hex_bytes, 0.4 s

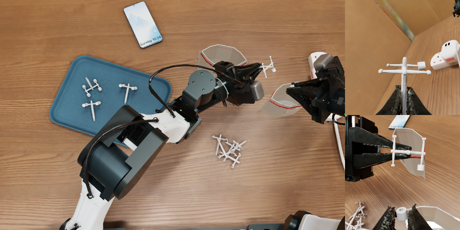R 284 710 304, -67 54 51, 69 21 69, 9. L 206 734 371, 86 4 51, 36 66 -66, 4. Camera 900, 0 95 32, 100 0 0

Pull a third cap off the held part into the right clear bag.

65B92C87F78C7F06E0FFF8008148027F08107FEFFF
